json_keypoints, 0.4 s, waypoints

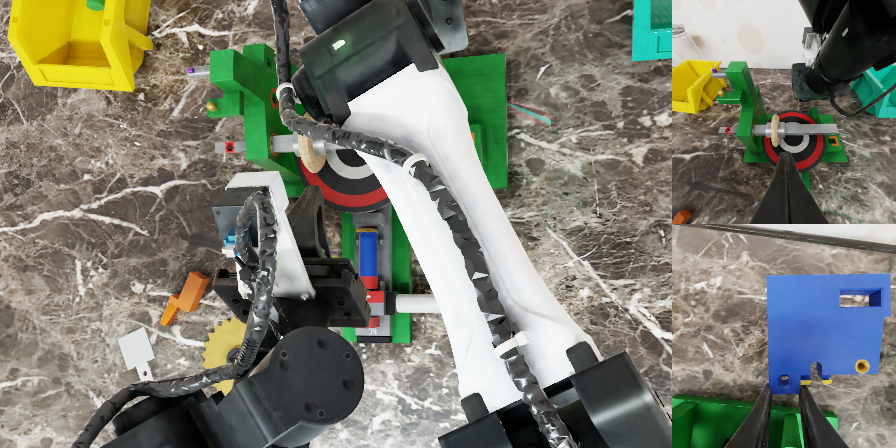R 538 -39 56, 49 7 -87, 15 -99 0, 28. L 353 17 136, 88 2 -47, 2 -100 0, 0. Camera 299 -189 692, 7 32 -95, 3 -95 -32
{"right": {"points": [478.7, -47.9, 160.1, 534.1, -15.5, 55.9, 541.1, -62.7, 55.9]}, "left": {"points": [246.8, 14.2, 192.0, 352.9, 6.5, 135.6, 352.5, 26.5, 135.6]}}

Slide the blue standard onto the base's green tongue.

{"right": {"points": [479.6, -49.6, 160.2, 537.1, -31.5, 56.0, 539.9, -51.3, 56.0]}, "left": {"points": [246.8, 14.2, 192.1, 352.9, 6.6, 135.8, 352.5, 26.6, 135.8]}}
